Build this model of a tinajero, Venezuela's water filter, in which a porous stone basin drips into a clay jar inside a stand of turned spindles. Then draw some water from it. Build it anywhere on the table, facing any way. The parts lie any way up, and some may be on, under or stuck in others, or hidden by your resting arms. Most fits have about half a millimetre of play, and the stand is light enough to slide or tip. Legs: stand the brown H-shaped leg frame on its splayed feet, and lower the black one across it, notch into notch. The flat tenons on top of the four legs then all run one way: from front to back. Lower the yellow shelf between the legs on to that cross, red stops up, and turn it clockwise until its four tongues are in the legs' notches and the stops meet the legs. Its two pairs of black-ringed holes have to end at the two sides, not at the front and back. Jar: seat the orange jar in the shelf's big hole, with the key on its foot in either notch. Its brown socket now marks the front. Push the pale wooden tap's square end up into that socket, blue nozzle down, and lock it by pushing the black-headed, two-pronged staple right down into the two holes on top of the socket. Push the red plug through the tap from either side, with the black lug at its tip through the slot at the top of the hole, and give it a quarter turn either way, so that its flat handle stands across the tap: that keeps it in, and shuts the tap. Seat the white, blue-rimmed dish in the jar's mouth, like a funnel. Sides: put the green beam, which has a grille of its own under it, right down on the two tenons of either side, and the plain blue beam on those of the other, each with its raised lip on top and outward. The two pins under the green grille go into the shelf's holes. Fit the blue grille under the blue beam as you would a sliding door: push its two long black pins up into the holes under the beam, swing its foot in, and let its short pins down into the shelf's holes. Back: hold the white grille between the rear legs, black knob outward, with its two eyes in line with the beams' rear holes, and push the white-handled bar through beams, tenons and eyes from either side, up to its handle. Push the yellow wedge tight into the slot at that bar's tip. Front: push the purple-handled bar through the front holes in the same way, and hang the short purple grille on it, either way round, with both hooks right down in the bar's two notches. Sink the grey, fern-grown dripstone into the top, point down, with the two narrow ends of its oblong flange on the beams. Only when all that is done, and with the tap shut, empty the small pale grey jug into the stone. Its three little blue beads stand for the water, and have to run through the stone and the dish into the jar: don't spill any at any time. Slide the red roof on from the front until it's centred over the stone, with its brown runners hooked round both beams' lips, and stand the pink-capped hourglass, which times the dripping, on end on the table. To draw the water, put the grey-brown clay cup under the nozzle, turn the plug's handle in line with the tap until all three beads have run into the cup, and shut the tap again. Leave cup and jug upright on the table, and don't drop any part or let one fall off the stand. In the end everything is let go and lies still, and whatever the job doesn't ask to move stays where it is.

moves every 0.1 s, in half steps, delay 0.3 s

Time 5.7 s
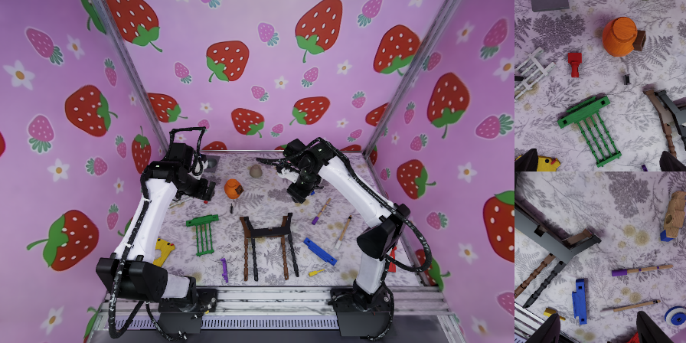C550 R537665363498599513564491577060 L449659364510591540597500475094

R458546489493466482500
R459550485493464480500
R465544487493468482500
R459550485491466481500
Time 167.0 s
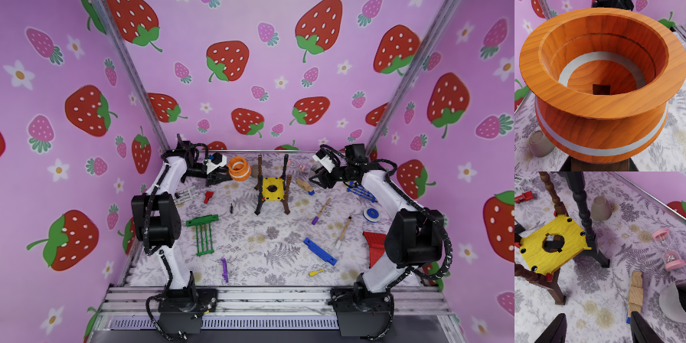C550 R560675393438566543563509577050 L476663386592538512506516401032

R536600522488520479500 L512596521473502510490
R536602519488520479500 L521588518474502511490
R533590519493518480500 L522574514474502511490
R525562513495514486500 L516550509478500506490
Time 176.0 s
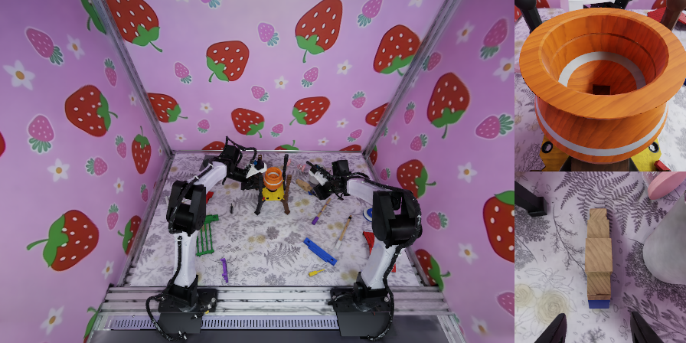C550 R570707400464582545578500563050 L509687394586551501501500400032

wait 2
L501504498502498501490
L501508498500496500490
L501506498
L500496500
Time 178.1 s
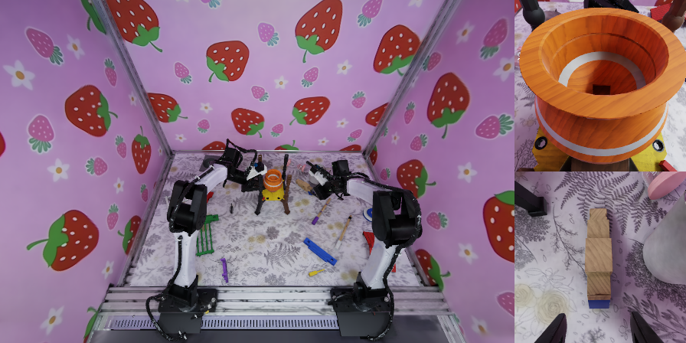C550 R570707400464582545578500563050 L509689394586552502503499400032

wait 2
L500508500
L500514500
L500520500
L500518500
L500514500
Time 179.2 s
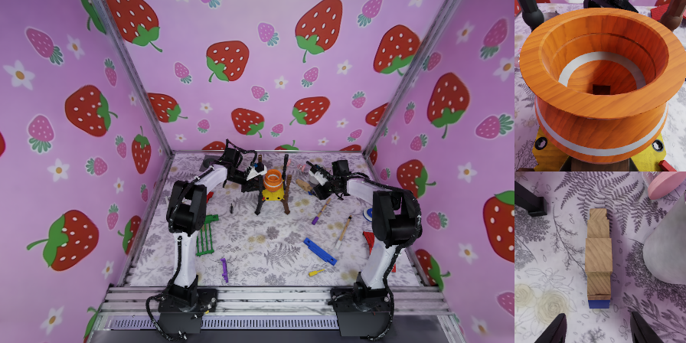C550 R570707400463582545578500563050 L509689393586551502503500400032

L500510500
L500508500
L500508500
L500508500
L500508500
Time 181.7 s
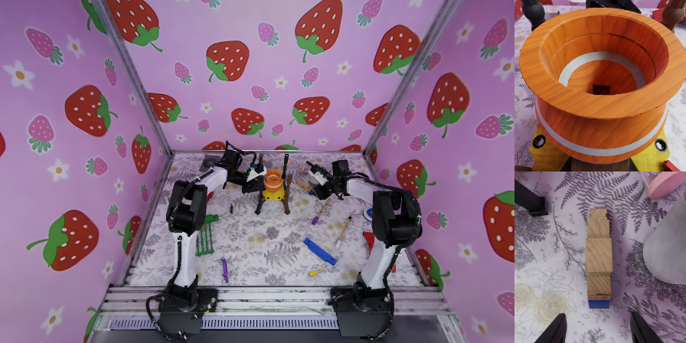C550 R570707400463582545578500563050 L509691394587550504504500400032

L492502504498506503490
L492504501
L493504500500502503490
L496504495502500501490
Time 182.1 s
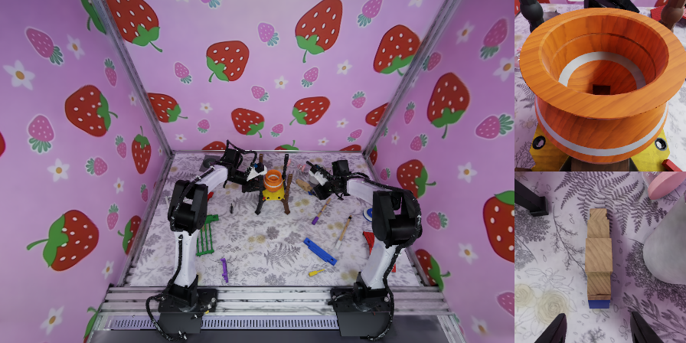C550 R570707400463582545578500563050 L509691394586551501502499400032

L500504493502498501490
L498506493
L496506495
L496506495
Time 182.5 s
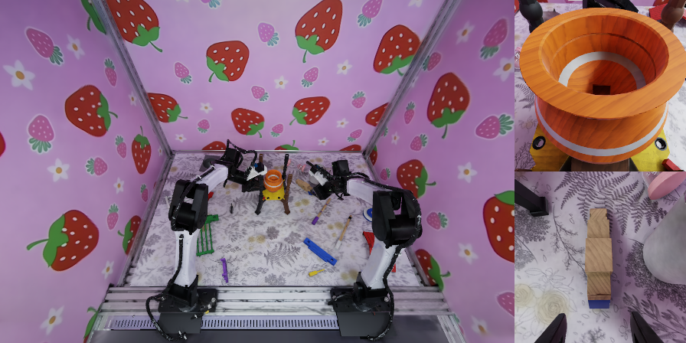C550 R570707400463582545578500563050 L509691394586550501501500400032

L498506496499496504490
L498506496499496504490
L498504496498496506490
L498504496498498506490
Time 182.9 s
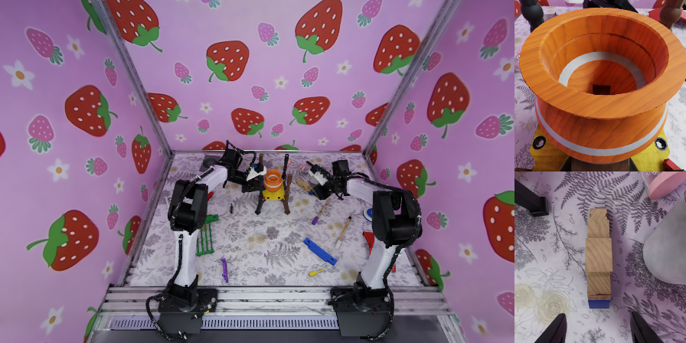C550 R570707400463582545578500563050 L509691394587549501501500400032

L498504496498498506490
L498504496
L498504496
L498506496
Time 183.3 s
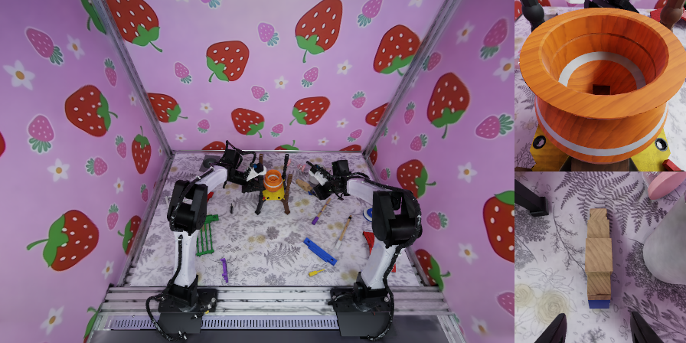C550 R570707400463582545578500563050 L509691394587549502502501400032

L498504496
L498506496
L498504496
L497504498
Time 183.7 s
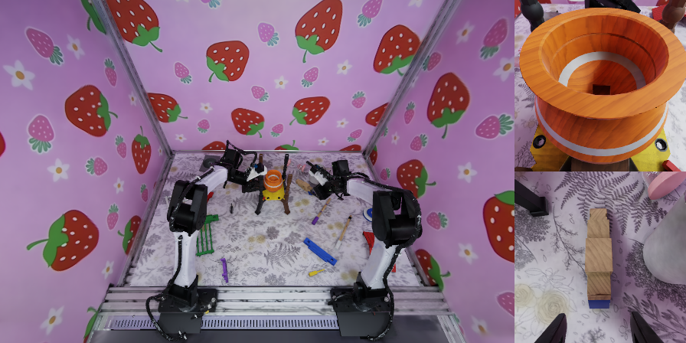C550 R570707400463582545578500563050 L509691394586551503503501400032

L498502499
L500500500
L500500500500500500518
L500500500500500500518
L500500500500500500517
L502488507504500495500
L501488508504500495500
L501488508504500495500
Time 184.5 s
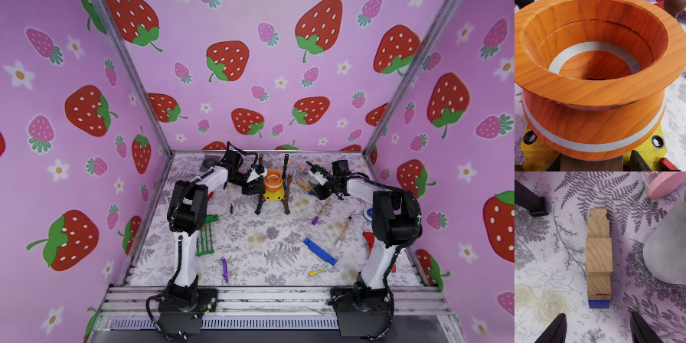C550 R570707400463582545578500563050 L509692393585553502503498400048

L502488507504500495500
L502488507504500495500
L502488507504500495500
L502490507
L502490504
L500492503
L502492501
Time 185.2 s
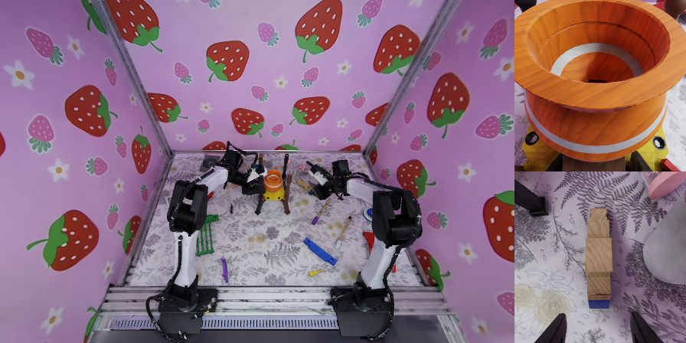C550 R570707400463582545578500563050 L509692393585552502504499400048

L500494500
L500496500
hold
hold
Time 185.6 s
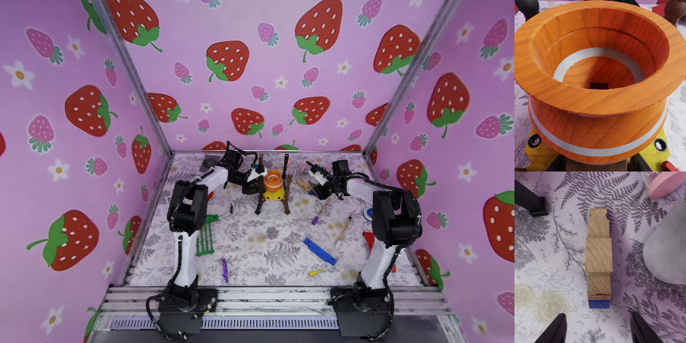C550 R570707400463582545578500563050 L509692393586551502503500400048

hold
R498508506 L487492501
R493516512 L473484503
R490524517 L460476500
R488532523 L446466502
R487534528 L438458499503498502500
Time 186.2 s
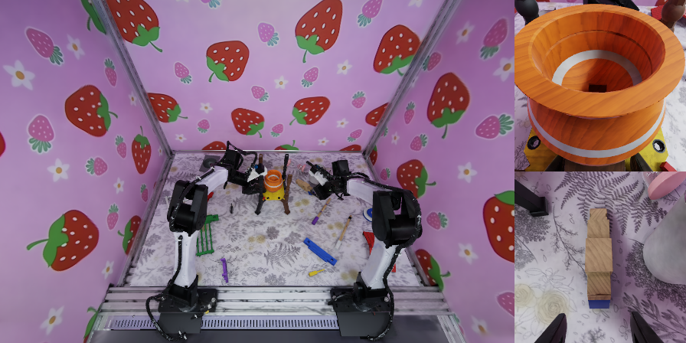C550 R570708400463582545578500563050 L509691393586551502503499400048

R488530533 L438452494502500504500
R487524538507502500500 L431448486498492509500
R487522538507502500500 L426448483492484514500
R492514531507504500500 L422456475486474519500
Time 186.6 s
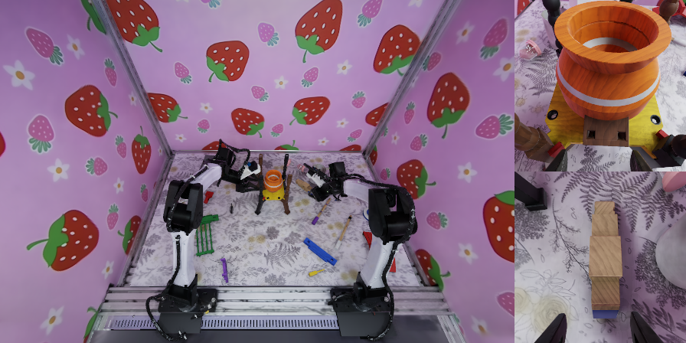C550 R568713400463583542577502564050 L500688395586551504505499400048

R497506528506504499500 L419470472481468526500
R501500523506504499500 L422488467477462528500
R502500521506504499500 L427502468474460528500
R503502520504504498500 L446514475478468523500
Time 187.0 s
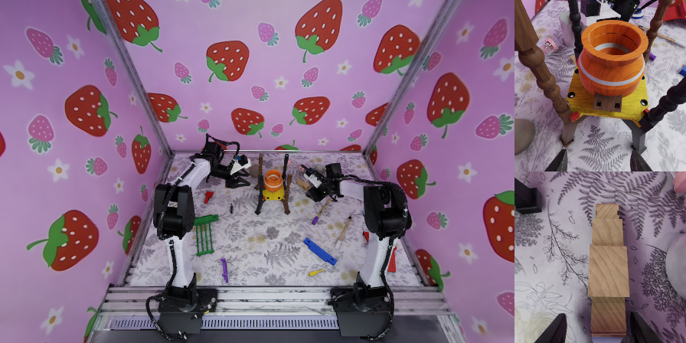C550 R566716402462582543577502564050 L489677394583555512515499401048

R501502518 L450514480480470520500
R502502514 L453516483481470519500
R501502508 L451514482481470519500
R502502504 L461510486487476515500
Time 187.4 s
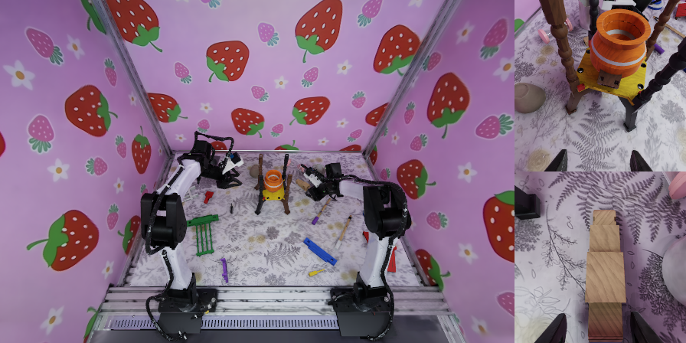C550 R566716404462581545577501564050 L481675390575563520530494405048

L467508488489480514500
L469514485489480512500
L469514485489480512500
L468512486491480513500
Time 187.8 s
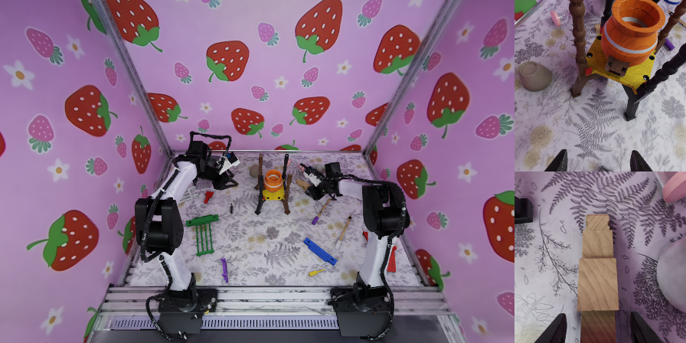C550 R566716405464581545578500563050 L477674389569568524540492409048

L469508492493482512500
L467508491493480512500
L472512491493484510500
L478512493494488508500
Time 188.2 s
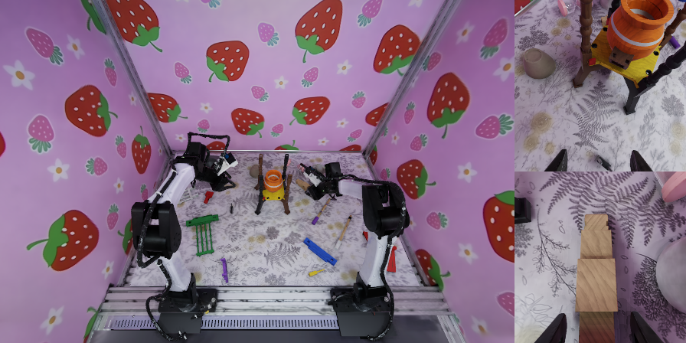C550 R566716405464581546578499563050 L474674387566570527547490412048

L482512497497492508500
L485514497497494508500
L485512497497494508500
L488508499498494506500
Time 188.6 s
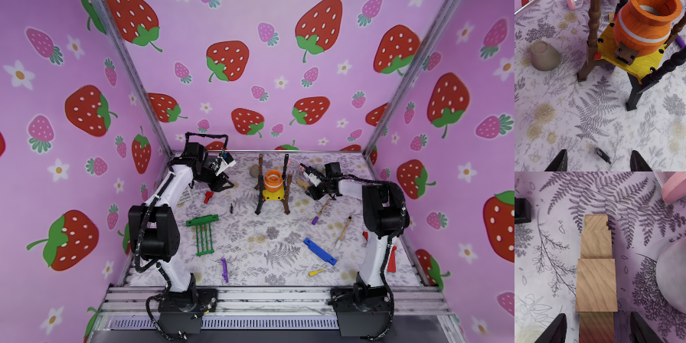C550 R566716405464581546578499563050 L473674387563572529551490414048

L491504498
L496502499
hold
hold
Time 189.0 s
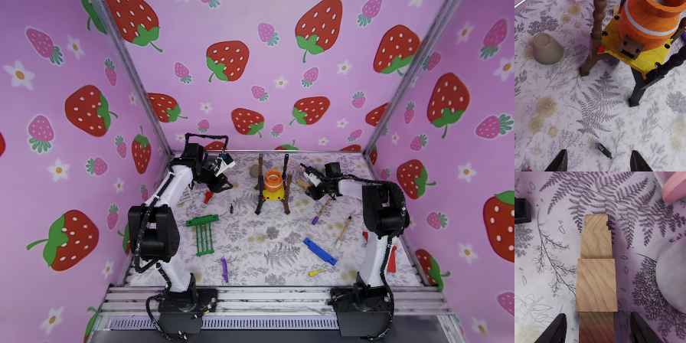C550 R566716405464581546578499563050 L471675386560574529553490416048

R500500500500500500460
R500500500500500500460
R500500500500500500468
R500500500500500500479
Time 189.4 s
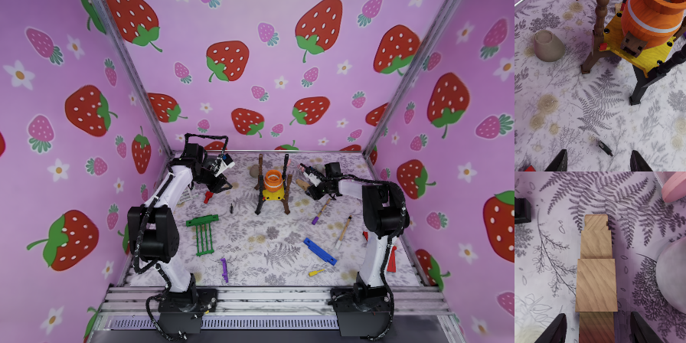C550 R566716405464581546578499563032 L470675386560574530554490416048

R500500500500500500479
R500500500500500500479
hold
hold
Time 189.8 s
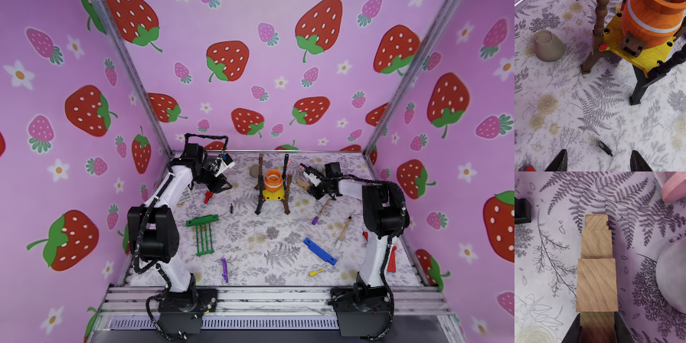C550 R566716405464581546578500563022 L470675386560574530554490416048

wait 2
R500484500
R500468500
R504448498
R508432493
R513410475
R520390460504496498490
R522376437505492496490
R526376417504488495490
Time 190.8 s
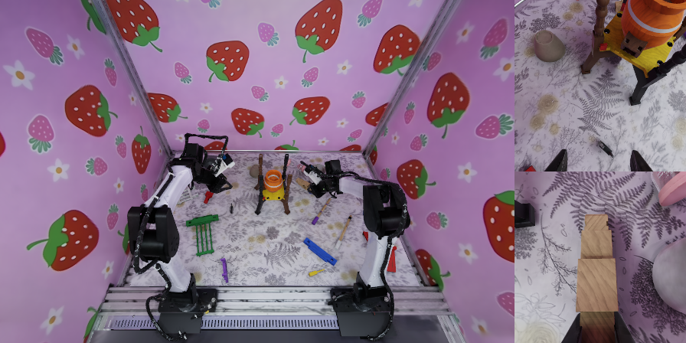C550 R566712405464582544578501563022 L470675386560574530554490416048

R524390396502486494490
R520408378498482493490
R508438372493480492490
R500458378490480493490
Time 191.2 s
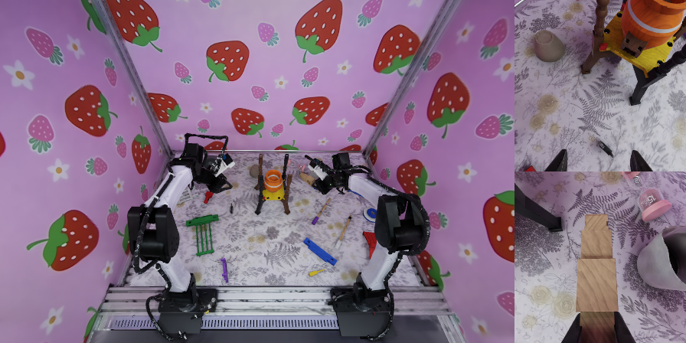C550 R569691397464580547576495565022 L470675386560574530554490416048

R495470385490482493490
R489478387490482493490
R481480387492480494490
R477484389493480492490
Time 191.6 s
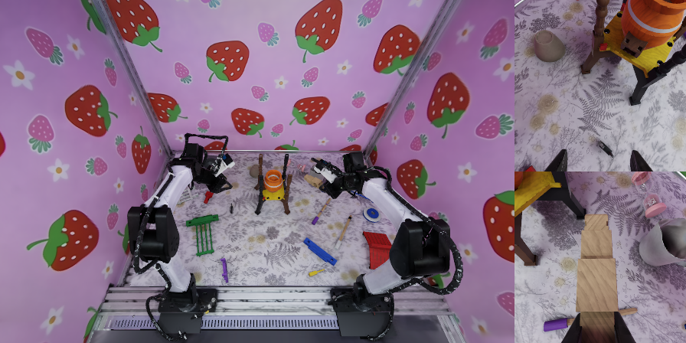C550 R570680382464582545571493570022 L470675386560574530554490416048

R467496396493482492490
R458508402493484492490
R454516411492486491490
R447526436492494494490
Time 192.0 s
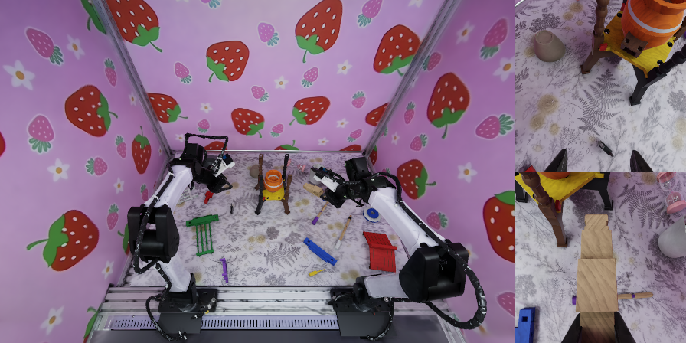C550 R565675368461583540563492577022 L470675386560574530554490416048

R441530459494500495490
R436536473494504498490
R434536489497508500490
R432540502499512502490
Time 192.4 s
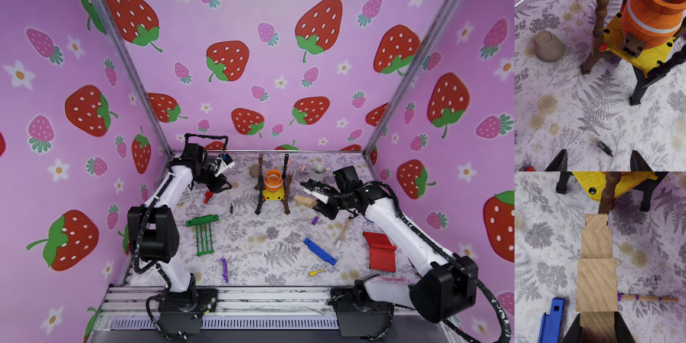C550 R554678357460585533554493584022 L471675386560574530554490416048

R431540506500512503490
R430540508502514504490
R428538507502514507490
R430538508504514508490
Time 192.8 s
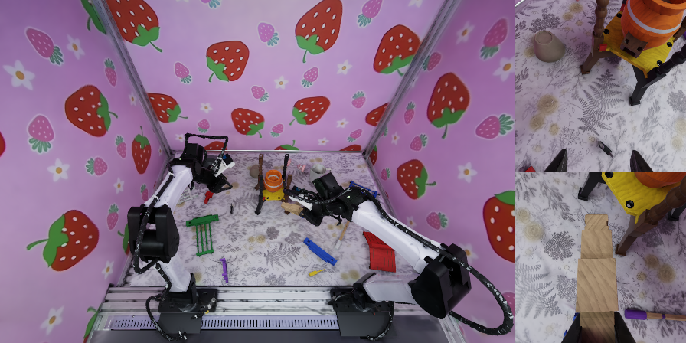C550 R541683355460586531553494584022 L471675386560574530554490416048

R429542505503514510490
R429542505503516510490
R429542502503514510490
R430546501504514511490
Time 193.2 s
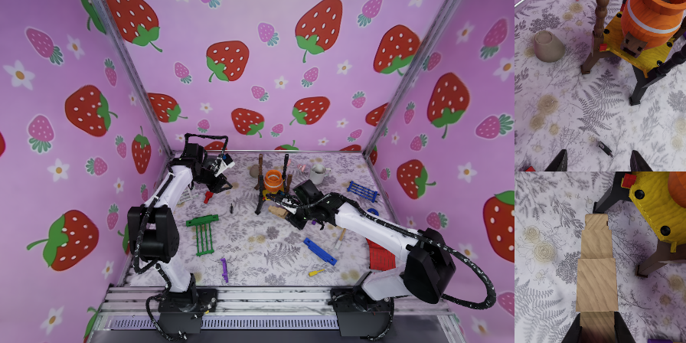C550 R528690354459586531555496583022 L471675386560574530554490416048

R434546499504514511490
R440544501504514511490
R462528504503512510490
R472526507504512508490
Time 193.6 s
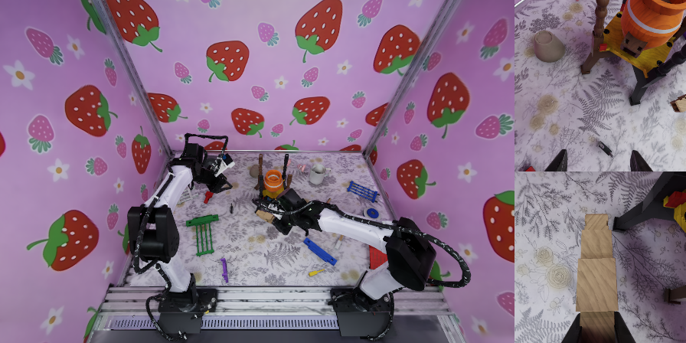C550 R516698352457585532557498582022 L471675386560574530554490416048

R478524506504510508490
R477530501504508505490
R482532497502506504490
R488526499503506502490
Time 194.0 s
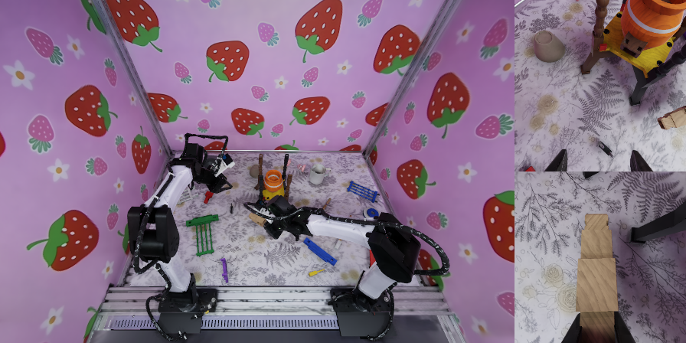C550 R509702352455583534560500580022 L471675386560574530554490416048

R493520502503506502490
R496520505503506502490
R498522503503506502490
R499522502
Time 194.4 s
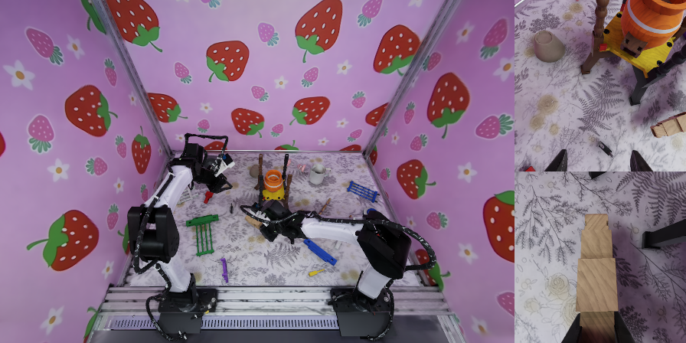C550 R505706351455583534561501580022 L471675386560574530554490416048

R500524500
R502518501
R504514501
R507508500
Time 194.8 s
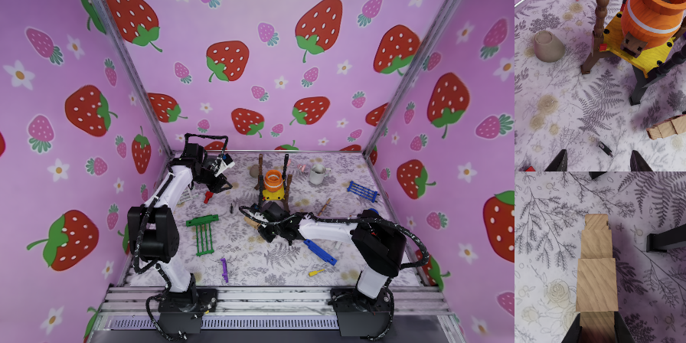C550 R504709351454582534561501579022 L471675386560574530554490416048

R507508500
R510508500
R510508500
R508506499
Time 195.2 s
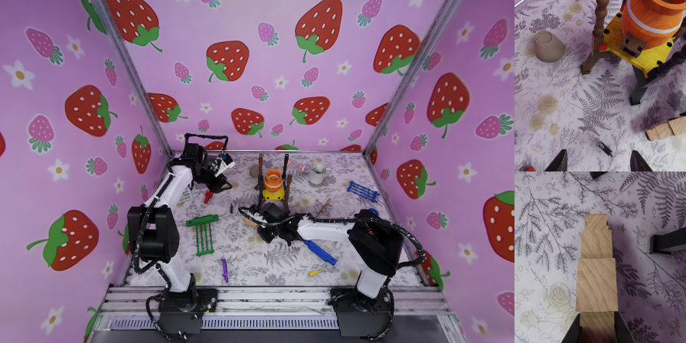C550 R503709351454582535562501579022 L471675386560574530554490416048

hold
hold
R499496502
hold
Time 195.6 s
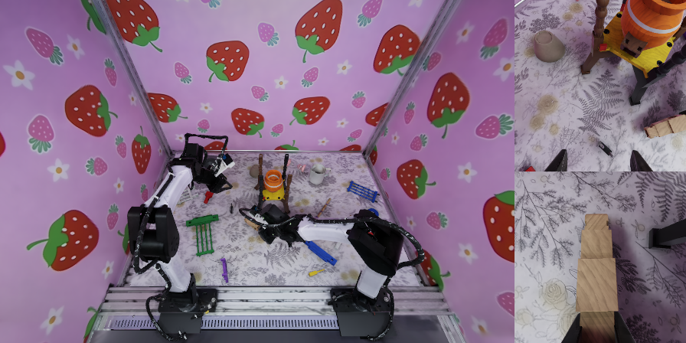C550 R505711351455582535563500578022 L471675386560574530554490416048

hold
hold
R500506500
R500514500
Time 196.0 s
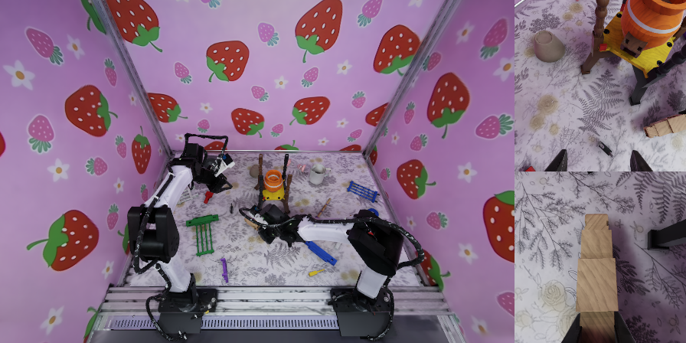C550 R504711351455582536563500578022 L471675386560574530554490416048

R500512500
R502516501
R500520503
R500522503
R500526503
R502526501
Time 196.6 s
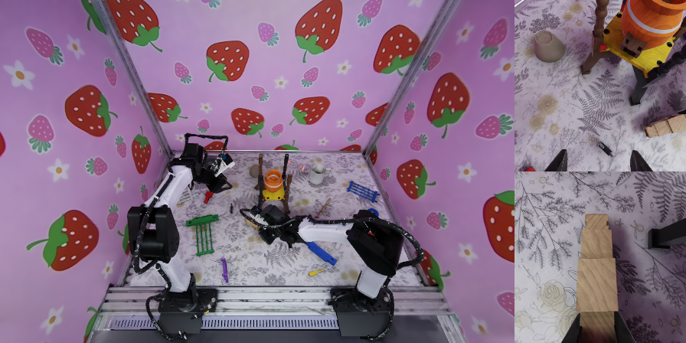C550 R504711351454581537563500578022 L471675386560574530554490416048

R502524501
R502518501
R500514503
R500510503
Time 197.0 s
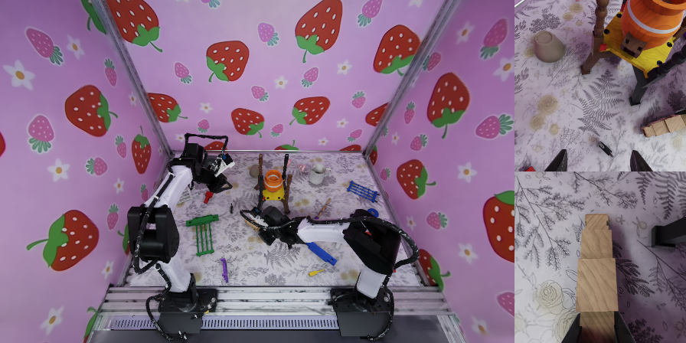C550 R505714351454581536563500578022 L471675386560574530554490416048

R500510503
R503512502
R503512502
R503510502
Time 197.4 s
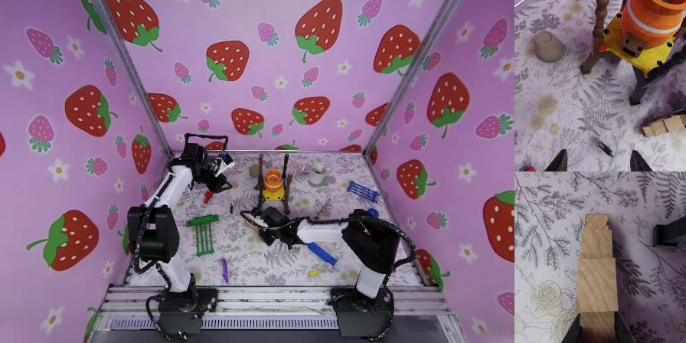C550 R504714351454581537563500578022 L471675386560574530554490416048

R500506500
hold
R500500500
R502498501
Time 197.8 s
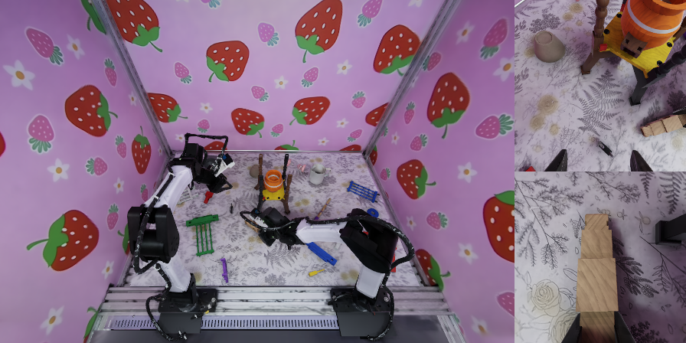C550 R504716351455582536563500578022 L471675386560574530554490416048

R501498498500500500529
R501498498500500500529
R501500498500500500524
hold
hold
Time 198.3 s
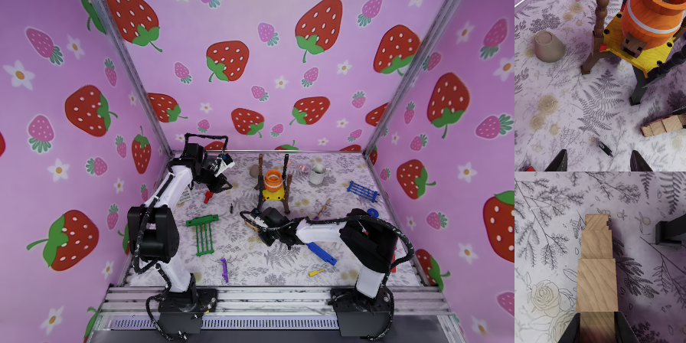C550 R504716351455581536563500578049 L471675386560574530554490416048

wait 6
R505484494 L506488492496498499500
R511474486 L512476484492496501500
R521456478 L520470473484488501500
R529440477 L524472458476482502500
R541432481 L529476444466474505500
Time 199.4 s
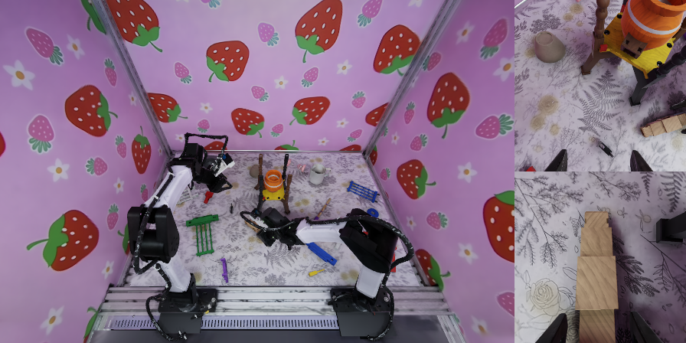C550 R505716351455582536563500578049 L471674386560574530554490417048

R552436486 L527472436462466507500
R572450493495500494500 L522470437464464508500
R586460501494500491500 L515476439466462510500
R586472504494498491500 L506484448470464510500
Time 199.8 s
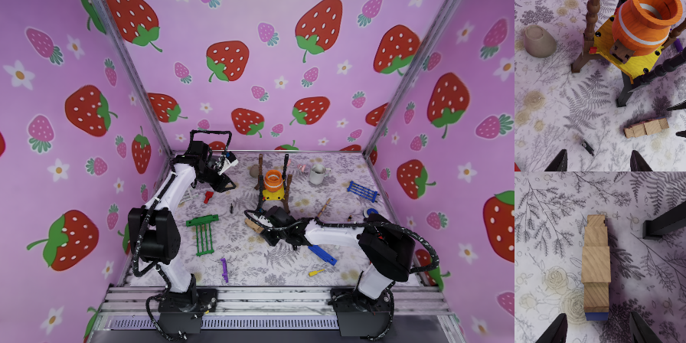C550 R509706348453580538563500578049 L476671381558578525561479423048

R588478498494494491500 L504490451473466510500
R588480492495492494500 L503490452474466511500
R590480492495492494500 L504488454476466509500
R590480489495490496500 L504488454477464511500
